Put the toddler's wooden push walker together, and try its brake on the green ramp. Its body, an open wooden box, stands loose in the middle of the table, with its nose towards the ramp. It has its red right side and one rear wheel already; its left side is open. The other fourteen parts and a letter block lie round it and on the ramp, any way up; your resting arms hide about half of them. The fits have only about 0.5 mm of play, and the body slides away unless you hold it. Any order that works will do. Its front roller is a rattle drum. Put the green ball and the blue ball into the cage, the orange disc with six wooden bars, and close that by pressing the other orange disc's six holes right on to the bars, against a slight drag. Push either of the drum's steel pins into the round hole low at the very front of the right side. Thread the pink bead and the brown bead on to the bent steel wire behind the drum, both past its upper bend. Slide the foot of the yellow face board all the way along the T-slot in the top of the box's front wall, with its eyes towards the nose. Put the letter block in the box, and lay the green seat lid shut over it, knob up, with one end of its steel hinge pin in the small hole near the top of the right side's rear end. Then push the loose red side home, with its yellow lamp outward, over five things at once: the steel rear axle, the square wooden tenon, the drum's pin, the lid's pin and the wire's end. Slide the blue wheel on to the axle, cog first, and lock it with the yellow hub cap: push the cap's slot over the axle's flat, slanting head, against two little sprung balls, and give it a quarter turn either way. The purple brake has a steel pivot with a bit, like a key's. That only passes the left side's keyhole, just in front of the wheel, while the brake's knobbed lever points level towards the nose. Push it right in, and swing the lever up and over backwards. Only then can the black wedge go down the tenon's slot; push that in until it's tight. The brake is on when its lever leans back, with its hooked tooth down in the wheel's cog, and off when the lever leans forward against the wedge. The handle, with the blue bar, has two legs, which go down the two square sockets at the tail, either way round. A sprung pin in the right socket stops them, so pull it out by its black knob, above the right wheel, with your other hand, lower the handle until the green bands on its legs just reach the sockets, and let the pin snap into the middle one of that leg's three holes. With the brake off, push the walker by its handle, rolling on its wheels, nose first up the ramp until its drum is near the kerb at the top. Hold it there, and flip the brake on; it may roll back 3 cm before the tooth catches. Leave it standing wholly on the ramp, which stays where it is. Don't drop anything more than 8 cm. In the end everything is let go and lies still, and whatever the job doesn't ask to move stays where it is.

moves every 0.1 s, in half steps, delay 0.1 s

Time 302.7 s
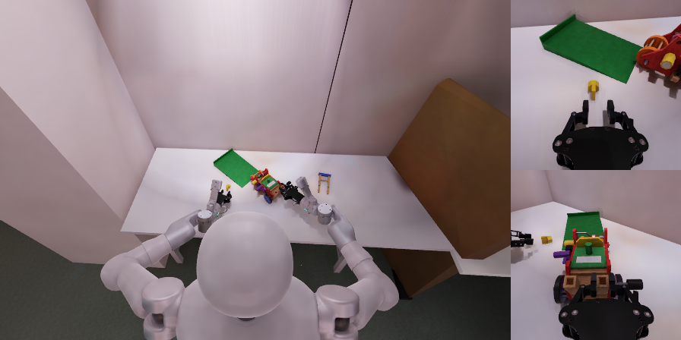C550 R527757433435522573575502566018e597729311 L456767433522543588597499476028e384721323

hold
hold
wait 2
L504506518
L507512529498502500500
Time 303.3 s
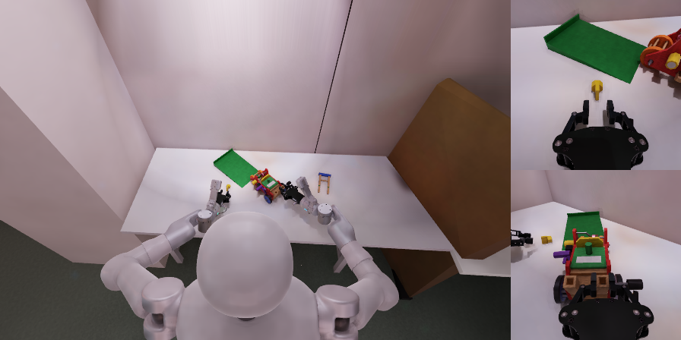C550 R527757433435522573575502566018e597729311 L455768433520543588597500477027e385721323

L507512531
L506508520
L505508514
L505508514500502500500
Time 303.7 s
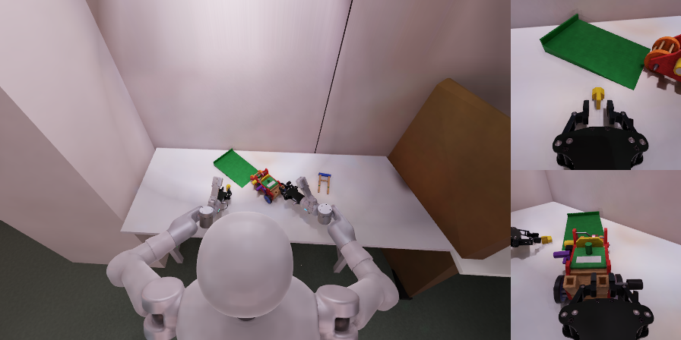C550 R527757433435522573575502566018e597729311 L456770439521544587597500477027e388722326

L505508514
L503506514
L505506512
L505506512
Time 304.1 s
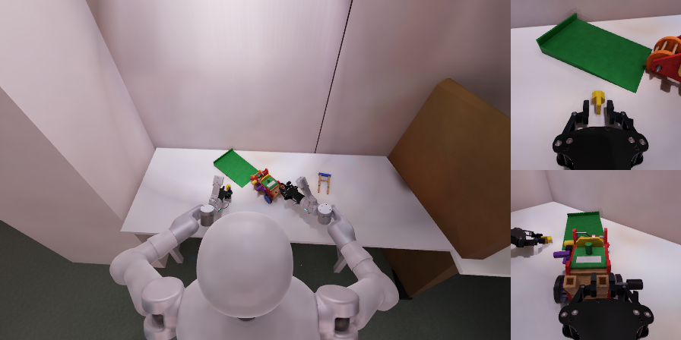C550 R527757433435522573575502566018e597729311 L457771441522544587597500476027e390723327

L505506512
L503504508
hold
hold
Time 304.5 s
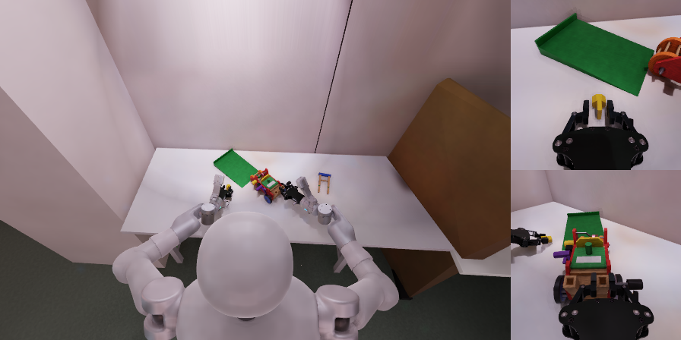C550 R527757433435522573575502566018e597729311 L457772443521544587597500476027e391723328

L502500500500502500472
L502500500500502500472
L500500500500500500484
L500502500500500500494
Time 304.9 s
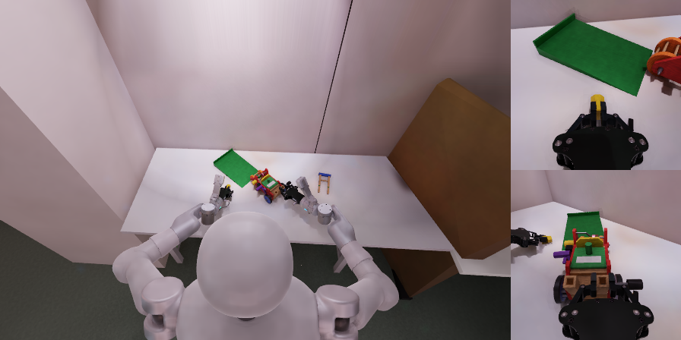C550 R527757433435522573575502566018e597729311 L458772443522544587597500475006e391723329

L500500500500500500494
L500500498500500500494
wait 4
L500476500
L502452500
L517452492499508488494
L534472481496514480494
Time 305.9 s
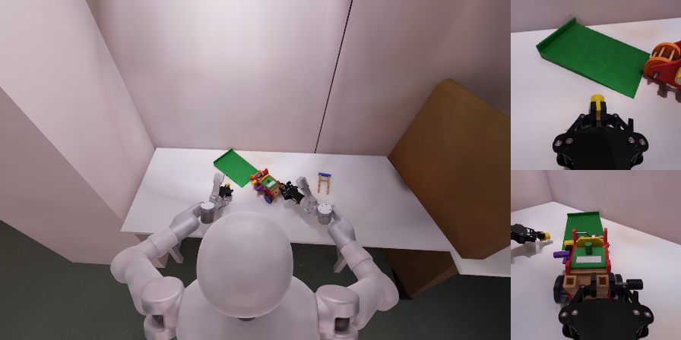C550 R527757433435522573575502566018e597729311 L459767442524544586597498474006e390722328

L543494472491516475494
L555500464489518471494
L557504462491518471494
L558504460491518471494
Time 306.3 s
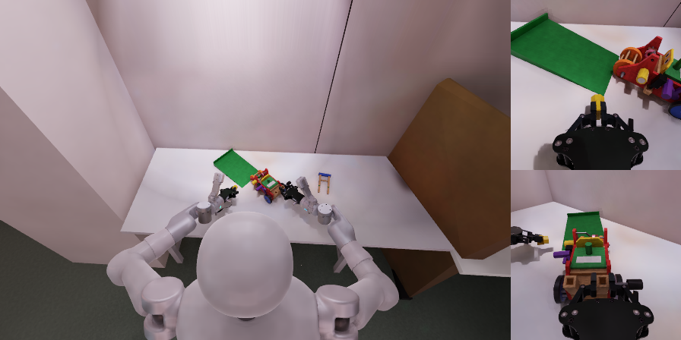C550 R527757433435522573575502566018e597729311 L469765436543543580590479463006e388721326

L560506458489518471494
L560504460489518471494
L538504476494510482494
L536504476494510482494
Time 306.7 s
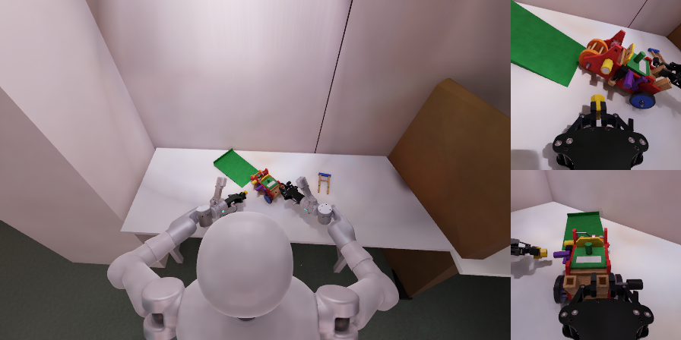C550 R527757433435522573575502566018e597729311 L481766428560538570579459455006e388724324

L553502467491516475494
L536504478494512482494
L534506481494510482494e516522494
L542502474492514477494e518526494
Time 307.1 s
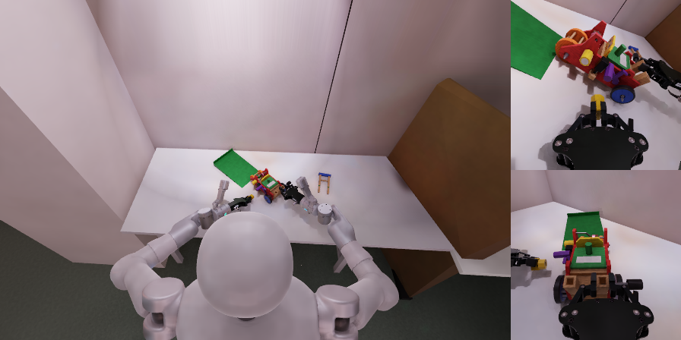C550 R527757433435522573575502566018e597729311 L489766423571532563568447450006e390726324

L538508474492512483494
L527506483495508486494
L528502483494508484494
L527502483495508486494
